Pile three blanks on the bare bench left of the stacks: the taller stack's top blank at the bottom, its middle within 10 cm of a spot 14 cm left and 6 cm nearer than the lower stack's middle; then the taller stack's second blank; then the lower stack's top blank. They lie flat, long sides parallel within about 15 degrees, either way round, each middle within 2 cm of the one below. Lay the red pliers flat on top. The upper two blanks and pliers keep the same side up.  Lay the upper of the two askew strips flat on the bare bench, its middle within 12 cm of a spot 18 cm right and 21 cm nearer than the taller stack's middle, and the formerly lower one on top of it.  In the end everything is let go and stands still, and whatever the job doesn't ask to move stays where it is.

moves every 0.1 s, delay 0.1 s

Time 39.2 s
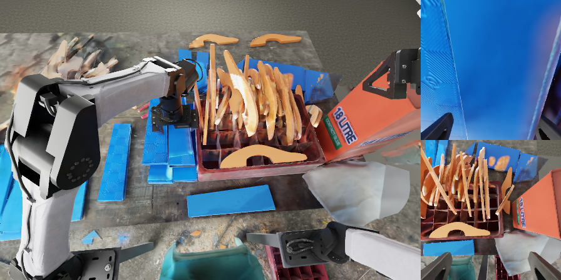C564 R587565311497587550600501505092 L480646327500600498599500512091

hold
hold
hold
hold
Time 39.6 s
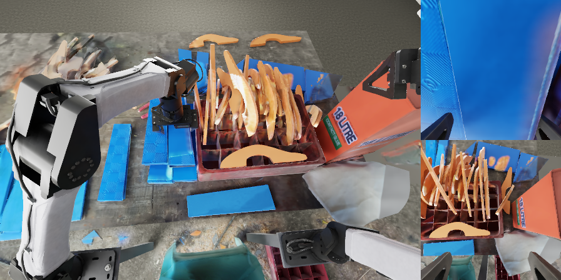C564 R587565311497587550600500505092 L480646328500600499599500511091

L499499500500499500460
L499499500500499500460
L499499500500499500460
L498499499500499501460
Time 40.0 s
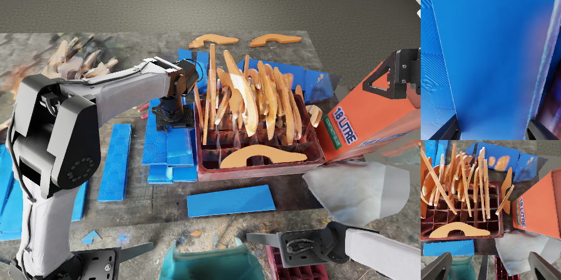C564 R587565311497587550600500505092 L480646328501600499599499511068

L499499499500499501460
L499499499500499501460
L501485505503504499490
L504470511505508498490
L486464506507511498490
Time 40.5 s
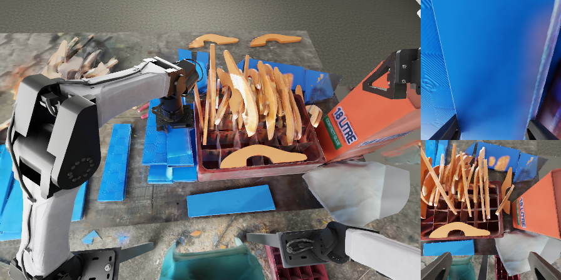C564 R587565311497587550600500505092 L480646328501600498599500510068

L468459502509513497490
L440463488508512498490
L423465485508511498490
L420473491512510497490
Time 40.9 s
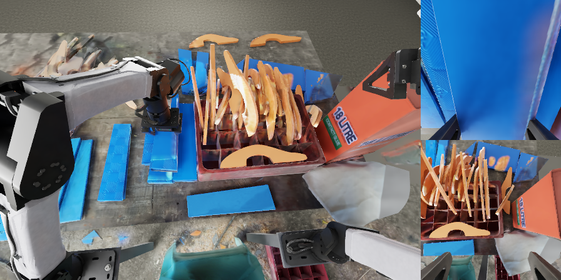C564 R587565311497587550600500505092 L467642322500600497600500501068

L424481497515511497490
L427496502517507498490
L428505506518502499490
L442521501513498500490
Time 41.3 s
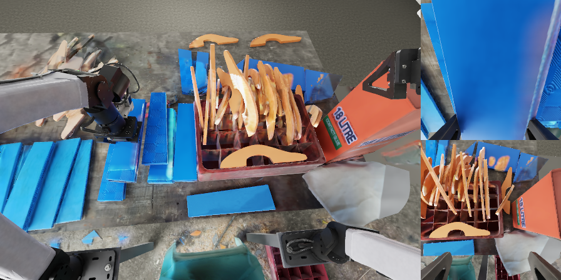C564 R587565311497587550600500505092 L440642314501600500600499500068

L455532496508497500490
L476533498506499500490
L489532501504501500490
L496528505503502500490
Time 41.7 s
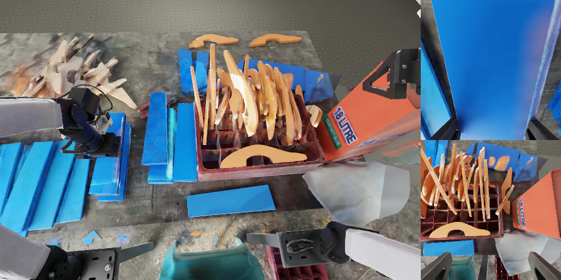C564 R587565311497587550600500505092 L425655306501600499600499506068

L498523505502502500490
L498516504502501500490
L498512501501501500490
L498506502
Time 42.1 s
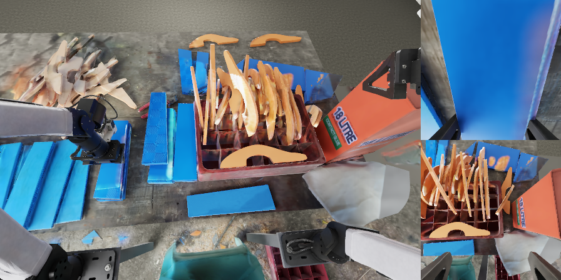C564 R587565311497587550600500505092 L425662305501600497600499505068

L498502504
L498501504
L498501504
L498501503
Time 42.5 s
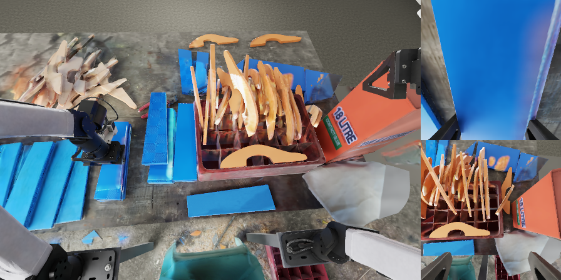C564 R587565311497587550600500505092 L425663304501600497600499505068

L498501503
L499500503
L500499502
hold
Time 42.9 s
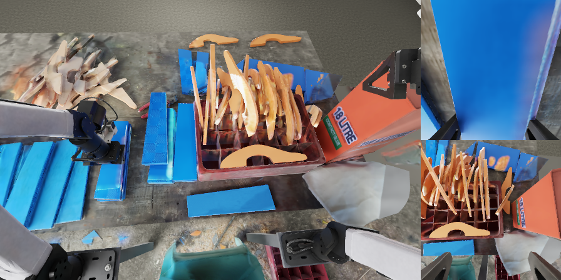C564 R587565311497587550600500505092 L424663305501600498600499504068

L500499501500500500524
L500500501500500500524
L500500501500500500521
L500501500
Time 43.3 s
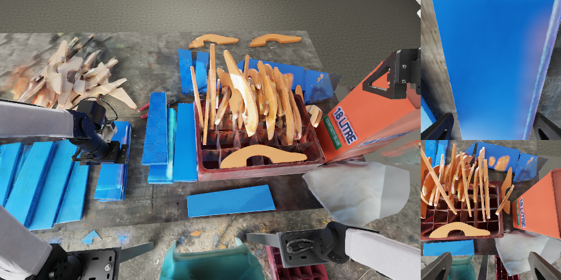C564 R587565311497587550600500505092 L424663305501600499600499504090

L500486479490498500500
L501471458481496500500
L505452466482491501500
L510434487490488502500
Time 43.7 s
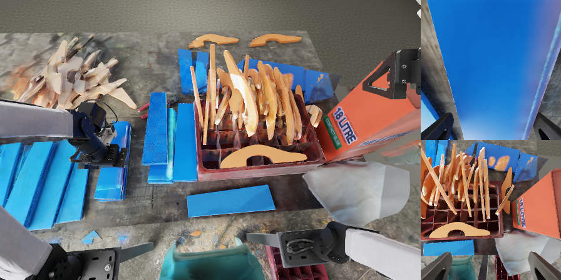C564 R587565311497587550600500505092 L424660297501599486600500505090

L526429522500489503500
L541434538503492503500
L555451543501496502500
L559465540497498502500
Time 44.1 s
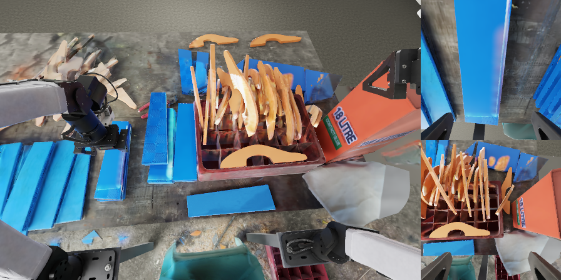C564 R587565311497587550600500505092 L435640313500600496599500510091

L559485541497499501500
L560494545499500501500
L554501543503500499500
L547505542506501498500
